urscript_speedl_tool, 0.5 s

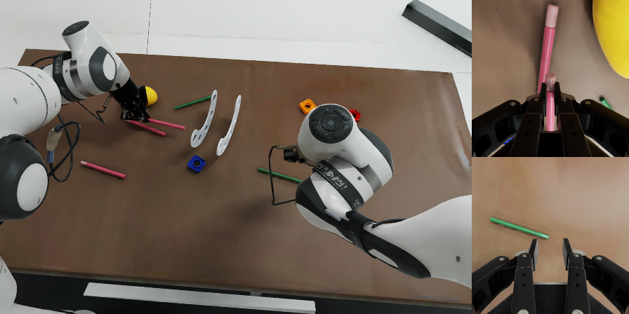R 198 774 424, 11 94 33, 99 -11 -1, 35. L -278 881 628, 27 96 -7, 27 -1 96, 11. Camera 929, 1 87 48, 100 -1 0

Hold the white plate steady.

speedl(in_tool([0.014, -0.122, -0.009, -0.04, 0.16, 0.12]), a=5) # right
rq_move(154) # right
speedl(in_tool([-0.024, 0.020, 0.035, 0.00, 0.00, -0.01]), a=5) # left
rq_move(254) # left
